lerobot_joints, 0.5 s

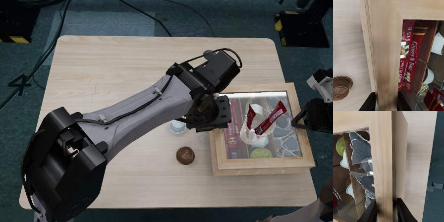R joints -38 99 81 -74 -22 -37, 282 -364 137, 21 33 -92, 1 -94 -33, 30. L joints -48 115 97 -49 15 -51, 285 -151 122, 5 -44 -90, -3 -90 44, 30. Camera 2 1 727, 47 -4 -88, -2 -100 3
{"right_j1.pos": -37.8, "right_j2.pos": 98.5, "right_j3.pos": 81.0, "right_j4.pos": -74.0, "right_j5.pos": -22.2, "right_j6.pos": -36.8, "right_grip.pos": 32, "left_j1.pos": -48.1, "left_j2.pos": 114.9, "left_j3.pos": 96.7, "left_j4.pos": -48.8, "left_j5.pos": 15.4, "left_j6.pos": -50.9, "left_grip.pos": 33}

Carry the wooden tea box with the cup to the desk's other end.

{"right_j1.pos": -38.9, "right_j2.pos": 105.2, "right_j3.pos": 75.1, "right_j4.pos": -69.3, "right_j5.pos": -23.6, "right_j6.pos": -37.0, "right_grip.pos": 21, "left_j1.pos": -49.3, "left_j2.pos": 116.6, "left_j3.pos": 89.6, "left_j4.pos": -40.2, "left_j5.pos": 12.3, "left_j6.pos": -51.4, "left_grip.pos": 21}
